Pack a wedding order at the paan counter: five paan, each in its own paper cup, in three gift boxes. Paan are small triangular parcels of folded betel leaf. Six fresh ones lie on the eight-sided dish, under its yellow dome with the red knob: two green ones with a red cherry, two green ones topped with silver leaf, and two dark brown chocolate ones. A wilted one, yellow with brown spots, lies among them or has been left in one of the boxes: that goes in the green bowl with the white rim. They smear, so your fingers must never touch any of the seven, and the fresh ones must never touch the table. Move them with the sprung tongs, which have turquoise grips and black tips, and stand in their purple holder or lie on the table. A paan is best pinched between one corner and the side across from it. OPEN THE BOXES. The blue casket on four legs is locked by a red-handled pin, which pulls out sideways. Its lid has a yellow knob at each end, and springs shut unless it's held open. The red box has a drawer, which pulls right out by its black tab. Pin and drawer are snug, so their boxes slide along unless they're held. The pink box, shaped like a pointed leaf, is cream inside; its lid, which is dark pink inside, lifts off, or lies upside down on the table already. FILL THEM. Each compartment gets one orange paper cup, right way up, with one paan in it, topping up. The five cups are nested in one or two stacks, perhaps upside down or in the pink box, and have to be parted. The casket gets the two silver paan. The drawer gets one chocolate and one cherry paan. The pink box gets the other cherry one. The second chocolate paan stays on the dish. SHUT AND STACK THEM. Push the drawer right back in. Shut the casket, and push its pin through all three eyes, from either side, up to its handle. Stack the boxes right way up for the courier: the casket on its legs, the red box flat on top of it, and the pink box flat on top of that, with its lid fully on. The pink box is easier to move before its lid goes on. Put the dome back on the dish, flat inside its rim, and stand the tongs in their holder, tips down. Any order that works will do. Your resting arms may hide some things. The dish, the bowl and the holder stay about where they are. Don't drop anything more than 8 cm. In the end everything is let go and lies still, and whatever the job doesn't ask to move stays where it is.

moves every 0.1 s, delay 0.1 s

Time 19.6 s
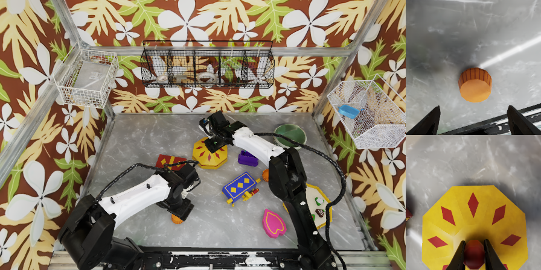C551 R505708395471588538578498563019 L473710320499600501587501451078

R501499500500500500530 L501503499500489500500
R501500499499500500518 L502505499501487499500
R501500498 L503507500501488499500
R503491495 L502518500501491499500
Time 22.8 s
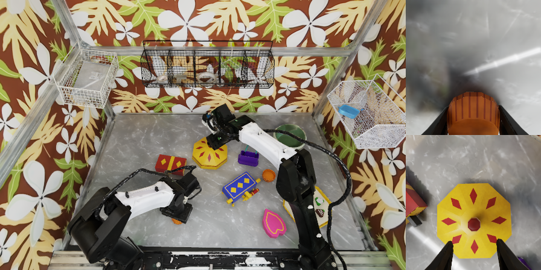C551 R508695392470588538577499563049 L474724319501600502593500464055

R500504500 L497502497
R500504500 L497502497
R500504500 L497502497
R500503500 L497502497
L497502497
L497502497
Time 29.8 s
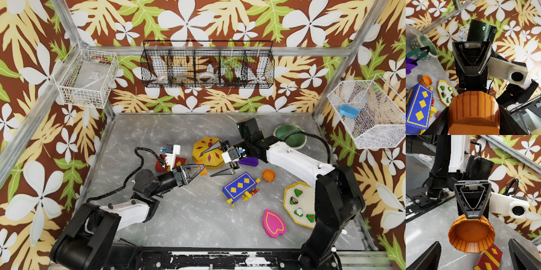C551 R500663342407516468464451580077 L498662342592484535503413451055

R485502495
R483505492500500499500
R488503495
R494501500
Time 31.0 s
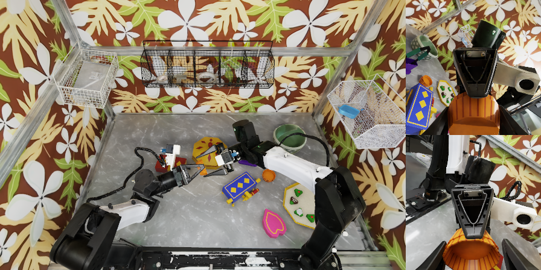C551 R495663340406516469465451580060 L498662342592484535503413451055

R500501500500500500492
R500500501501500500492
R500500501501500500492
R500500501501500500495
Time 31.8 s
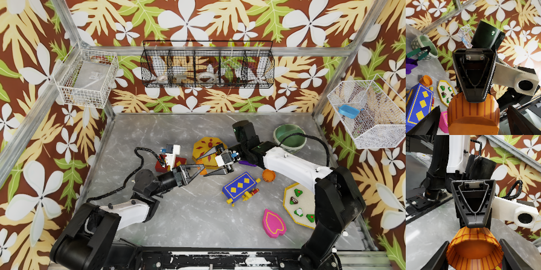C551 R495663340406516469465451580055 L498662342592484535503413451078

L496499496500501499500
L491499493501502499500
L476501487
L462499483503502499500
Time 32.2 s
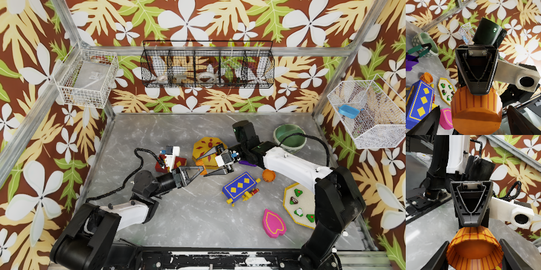C551 R495663340407516469465451580055 L497664341593485534504412452078

R499502501501501499500 L463500486503500500500
R500505503502502498500 L472501489503500500500
R502524504504504483500 L478503504508493511500
R503542505507506468500 L475504519514483521500
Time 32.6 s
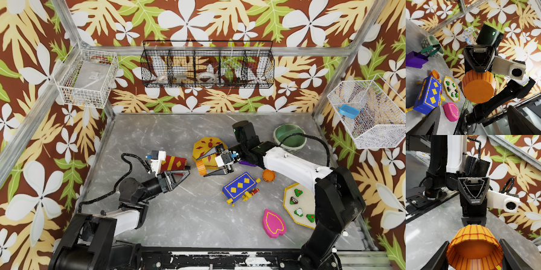C551 R495664340407519470465452580055 L485667339592486537506412452078

R505558505507509455500 L473510530518480532500
R510573499504510446500 L472521537517479540500
R515581497503512442500 L471539541511483546514
R519580501504513441500 L469550538507486550514
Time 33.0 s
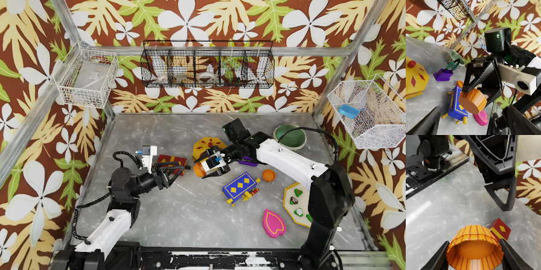C551 R493677343418554480454460580055 L477665346586500551537431438081

R521576505506514441500 L469550532506494553507
R522570508508515442500 L469549528506500555500
R523567510509515442500 L469547524504509555500
R524564510510515443500 L469544520503515554500
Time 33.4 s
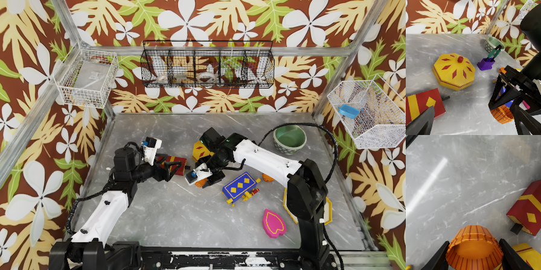C551 R494699344458590491446483582055 L470677358573535559568463437091

R520557509509512457500 L469541518501522551500
R516550506507509470500 L470539514499527549500
R516535503504506483500 L470537512497533545500
R512523502502504491500 L470536509494536541500
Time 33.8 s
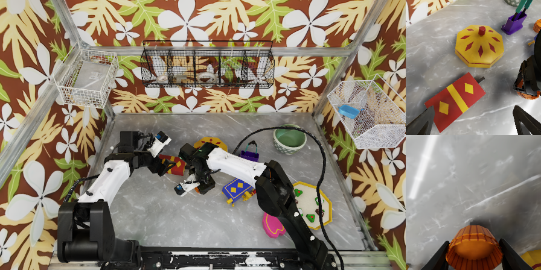C551 R496717346495600500449497586055 L463688368559566546563498423091

R508512501502503495500 L471535507492541536500
R507509498500502496500 L472535505489544532500
R506508498500502497500 L473536503487547526500
R506507497499501497500 L474537500484548521500
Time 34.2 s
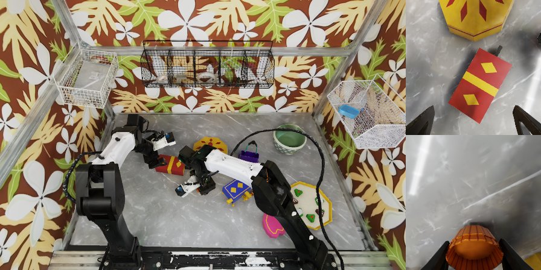C551 R497720347499600503450497587055 L456698377546586523527511404091

R506508496499501497500 L479532497485539515500
R506507496499501497500 L484524494487530510500
R505507496499501497500 L490511486490518505500
R503504498 L493502484492510503500
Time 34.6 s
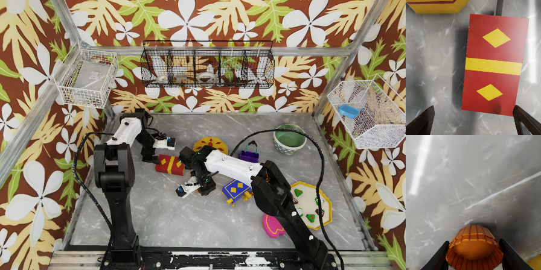C551 R498721347501600502451498587055 L451709383536593501489505401091

R501502498 L496498484493505501500
R501502498 L496498487493502501500
R501502498 L497497489494501501500
R500502498 L497498490494500501500
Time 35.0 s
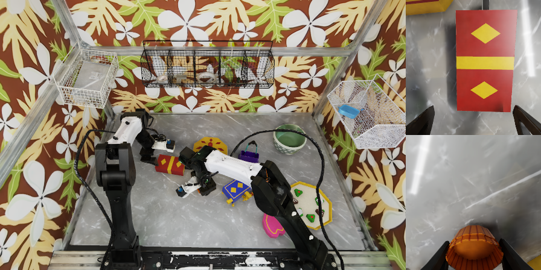C551 R498721347501600503451498587055 L451710382535594497483503402091

L497500490494500500500
L498502492495499500500
L499502494497499500500
L500501497
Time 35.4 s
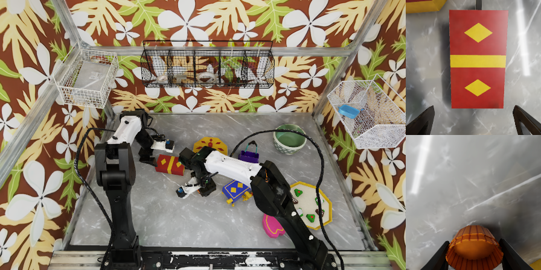C551 R498722346502600502451499587055 L450709380534594493483500402091

hold
hold
R500500501500500501523 L504510501501499500500
R500499501500500501523 L508521502503499500500
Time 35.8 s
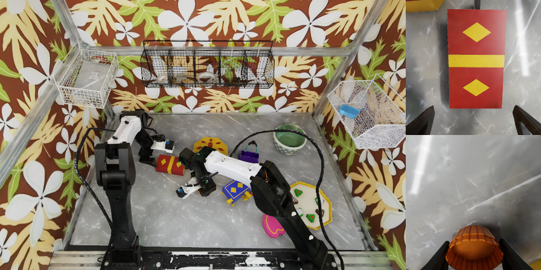C551 R498722346502600502451499587059 L450709379534594493483499402091

R500500500500500500514 L510525502
R502499499 L510522504504500500500
R501487500 L511515506504500500500
R500474500501500501500 L512514504503501500500
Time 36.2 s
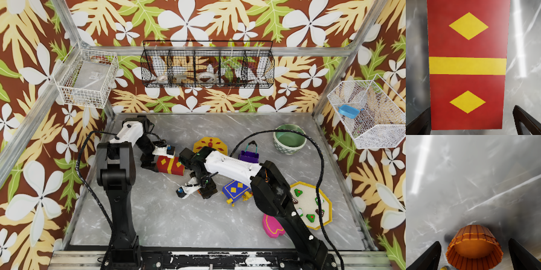C551 R499722346502600502451499587077 L450717377534594491484497401091

R501469500500500501500 L510511503
R502467499500500500500 L507508503
R501466499 L505505504
R499465500500500501500 L504504503
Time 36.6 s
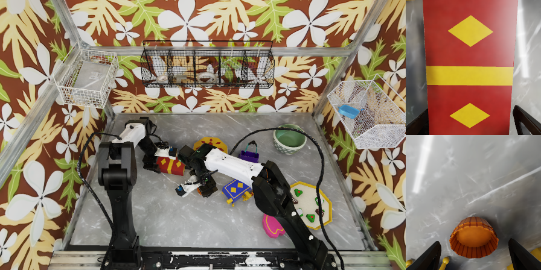C551 R498717346502600502451500587077 L452719377534594492483498401091

R499473500 L504504502501500500491
R501483499 L504504502501500500491
R503491497 L504504501501500500482
R502492498 L504503501501500500482
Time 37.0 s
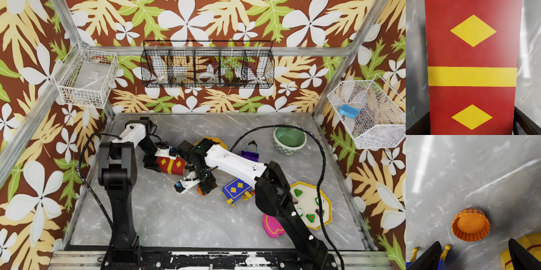C551 R498711347502600502451499587077 L452720378534594493483499401080

R501492499 L502501501500500500483
R500492500 L501501501500500500488
R499492500 L501501501500500500491
R499493501 L501500501500500500491
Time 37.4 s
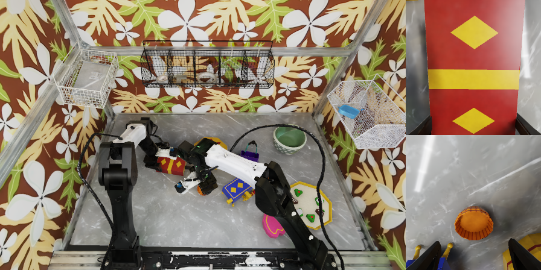C551 R498711346503600501451500587077 L453720378534594493483499401073

R499495500
R500496500
R499496500
R499496500
R499497500
R499497500
R499497500
R499497501
R499497501
R499497501
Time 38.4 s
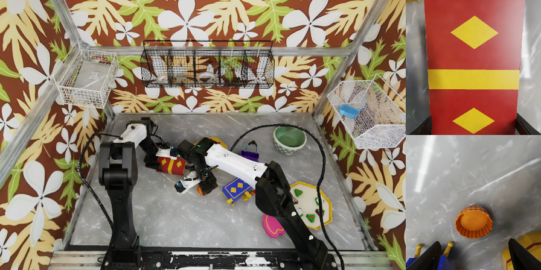C551 R498710346502600501451500587077 L453720378534594493484499401073

R500498500
hold
hold
hold
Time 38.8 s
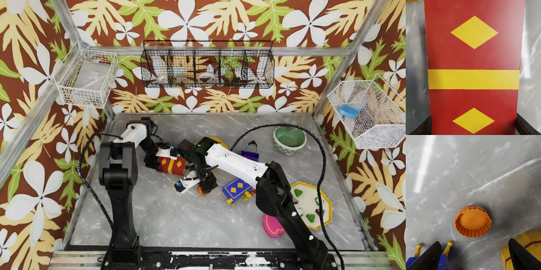C551 R498709346502600502451499587077 L453720378534594493483499401073

R501502500
R501503500
R501503500
R503490498500506506491 L500493502502500500490
R506478497499513513491 L500486504
R508463489499517519482 L500484502
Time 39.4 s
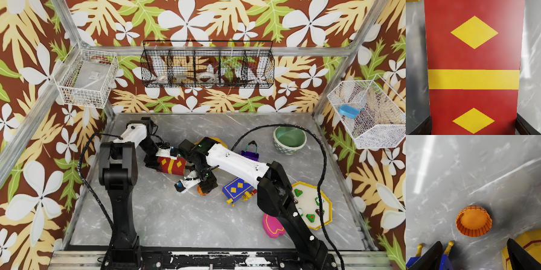C551 R499708345500600501453499588071 L453720378534594493483499401073

R505451487500519524482 L500482500
R505456478500522531482 L499481497
R506467469498524536482 L500478497
R510485465495525540482 L507474485501498499490
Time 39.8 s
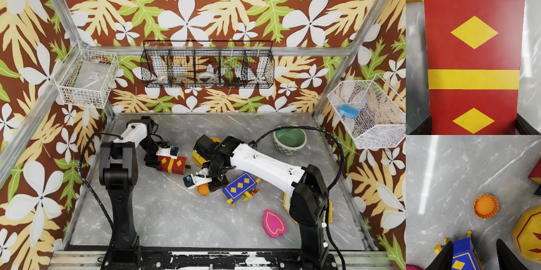C551 R506694336478598503470491595044 L453719379533594494483499401073

R507492470494525544489 L515472473501497499490
R505505474494523547500 L525470454501497499490
R504512475493521549500 L531463447504496498490
R500526481495516545500 L534465442506495498490
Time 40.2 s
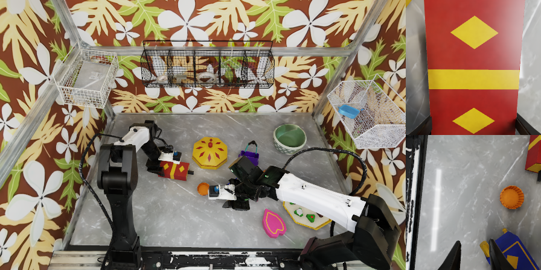C551 R517698320447584505498493600030 L458717368532594489484494402073

R495533489498511540500 L535470441507494498490
R490526499502507531500 L536480439506493497490
R489516505504505524500 L537486440505493497490
R484495513507503519500 L536493441505492497490
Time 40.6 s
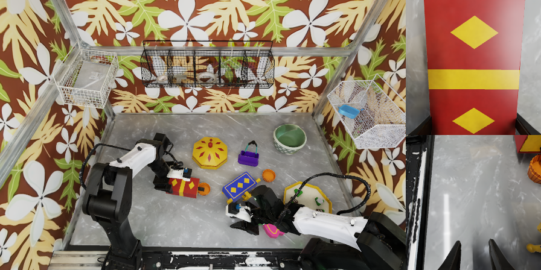C551 R524716310427568506513504599030 L470712345532594491484495401073

R484486515507502515500 L537496442505492497490
R486483514506501511500 L532505451505492496490
R491489510504501507500 L528511461505492496490
R495495506502501504500 L516515480504493496490
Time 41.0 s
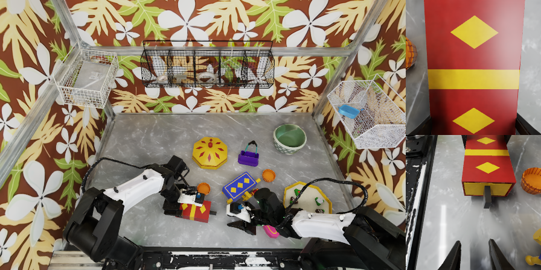C551 R521715312420559510514501599030 L481715322531595490484495401073

R496497505501501503500 L507515494504494497490
R497498504 L504505506505495496490
R498499503 L501502506504496497490
L499501505504497498490
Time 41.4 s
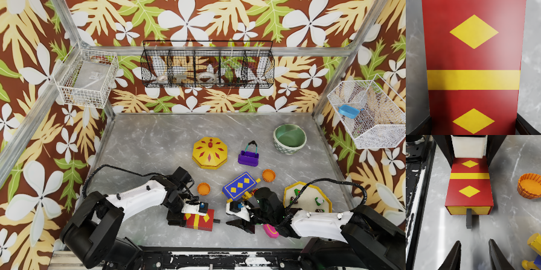C551 R520714313418557512514500599030 L483720317532594491487495401073

L499501504504498499490
L499501503504498499490
L498501504504498499490
L498501504504498499490
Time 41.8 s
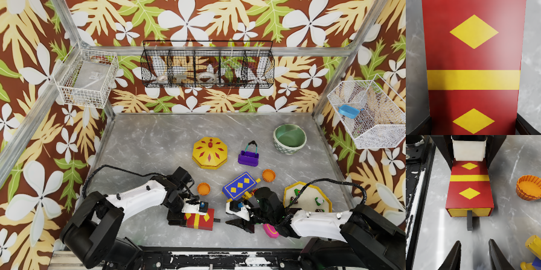C551 R519713314418556512515500599030 L483720317532594491488495401073

L498501504504499499490
L498501504504499499490
L498501504504499499490
L498501503503499499490
L498501503503499499490
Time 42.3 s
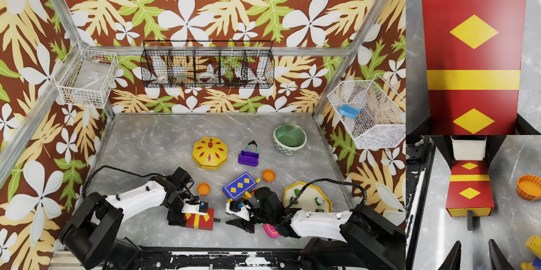C551 R519714314418556512515500599030 L483720317533594492488496401073

L498501503503499499490
R489503502 L499501503
R478506504500500501500 L499501503
R474507505 L499501503
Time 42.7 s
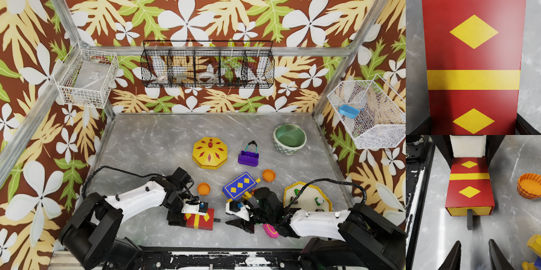C551 R519715313419557511514502599030 L483720317533594492488496401073

R472502508503501503500 L498501503
R475499510504502504500 L498501503
R477501510504501503500 L499501503
R483499508504501502500 L499501503
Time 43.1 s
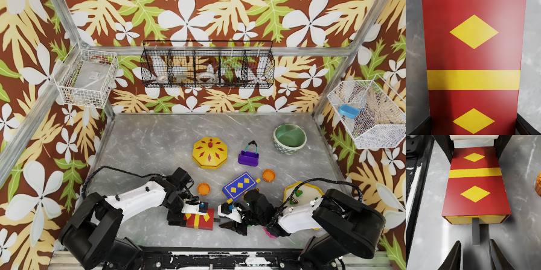C551 R513721312420559507513505599030 L483720317533594492488496401073

R489495507504501502500 L499501502
R492492507504502503500 L498501502
R494493506503502502500 L499500502
R494493505503501502491 L499500502
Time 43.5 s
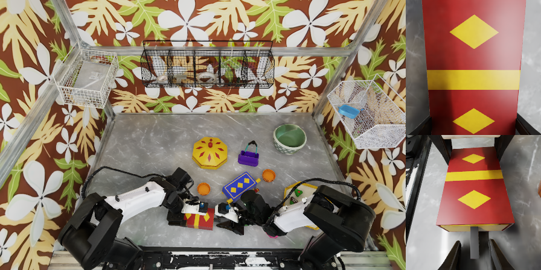C551 R511722313419559508513504599030 L483720317534594493488497401073

R495494504503501501491 L498500502
R495494504503501502483 L498500502
R496495503502501502485 L498500502
R497496502502500501488 L498500502
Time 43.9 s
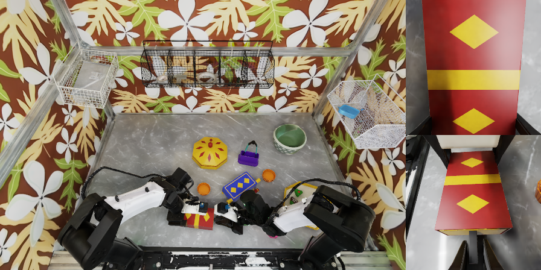C551 R510721314419558510514503599012 L483720317534594493488497401073

R499498501501500500492 L498500502
R499498501501500500493 L499500501
R499498501501500500495
R499498501
R499498501
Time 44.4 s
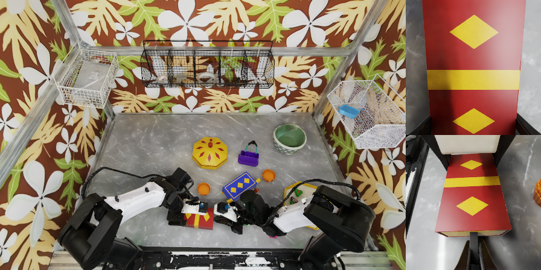C551 R510721314419558510514502599007 L483720317534594494488498401073

R499498501
R499498501
hold
hold
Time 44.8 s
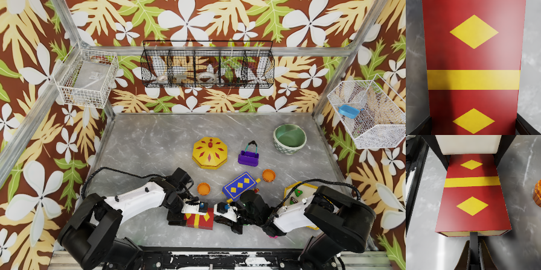C551 R510720314419558510514502599007 L483720318534594494488498401073

hold
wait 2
R501499500499499501507 L497499500500500500507
R504499500499497501500 L495498500
R507499499 L491498500
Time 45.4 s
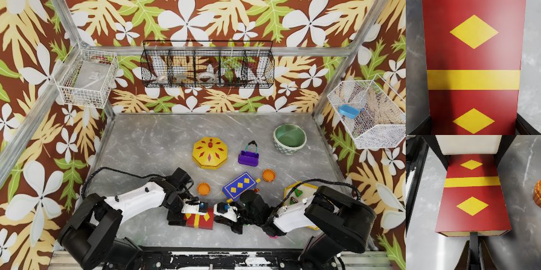C551 R510720314419558510514502599007 L483720318534594494488498401073

R511499497499497501500 L487498500
R516500494 L481498499500501501500
R522502491 L475498498
R529507488498498499500 L471499496498502503500
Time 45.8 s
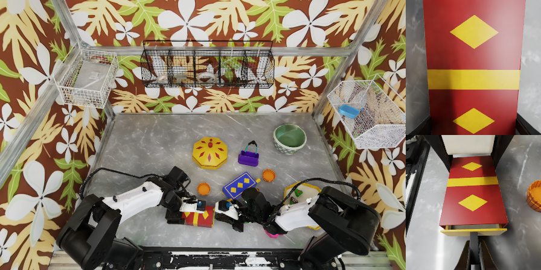C551 R511718316418556511514501599008 L482720320536593496489500401073

R532512484497497497500 L470499495498503503500
R533513484496497497500 L470498494498503503500
R533513483496497497500 L470498494498503502500
R530513484496498498500 L473498493498503502500
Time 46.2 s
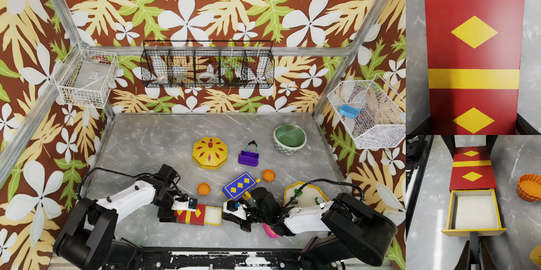C551 R518717316418555513515499599008 L474720321536593497490501401073

R527512484496498498500 L477497493498503502500
R521513485496497498500 L483499492498503502500
R517514486496497498500 L487500492498503501500
R512515486495497498500 L491500491497503501500
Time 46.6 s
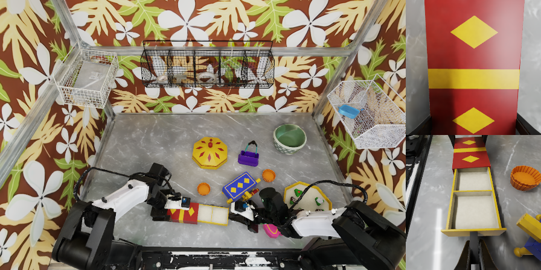C551 R524717315418555514516498599008 L468720322536593498491501400073

R510514485495497498500 L493500491497503502500
R508514484495497498500 L494500491498502502500
R508514485495497498500 L495500491497502502500
R508514485495497498500 L495500491497502502500
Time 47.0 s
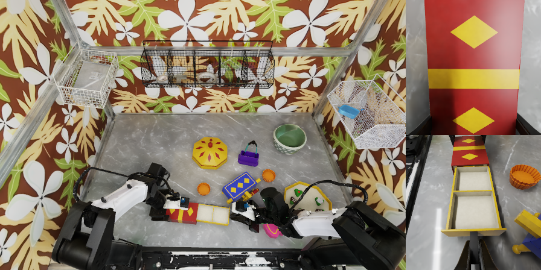C551 R525717315418555514516498599008 L467720322536593497490501400073

R508513485495497498500 L495500491497502502500
R507511488496498498500 L495500491497501502500
R504506493 L495500492497501502500
R502503497 L497499494
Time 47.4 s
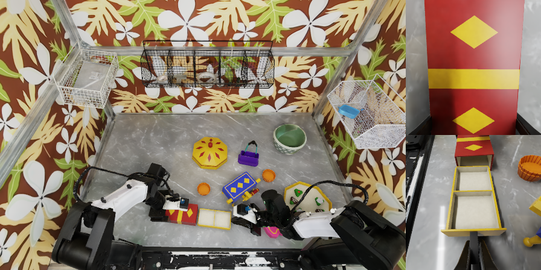C551 R527720312418556511514501599008 L467720321535594496489500401073

R501502498 L498499496
R501501499 L499499497
R501501499 L500499498
hold
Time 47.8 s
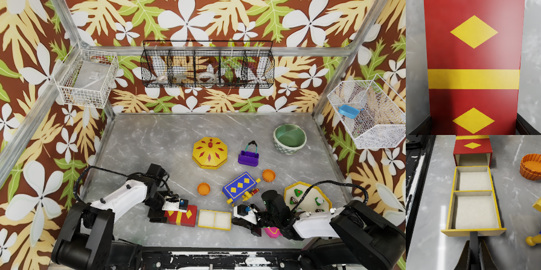C551 R527720312418556510514502599008 L466720320534594495488499401073

hold
hold
hold
hold
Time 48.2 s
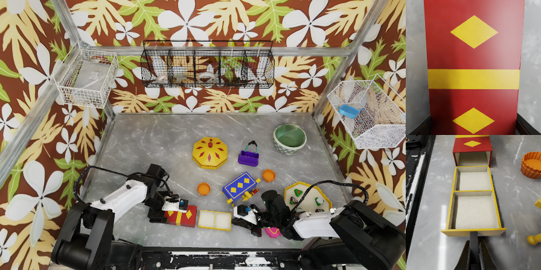C551 R527720312418557510514502599008 L466720320534594494488498401073

hold
R500500500500500500522 L500500501500499500520
R500500500500500500522 L500500501500499500520
R501501499500500500513 L502499502501499499512
R501501498499500499500 L504499504
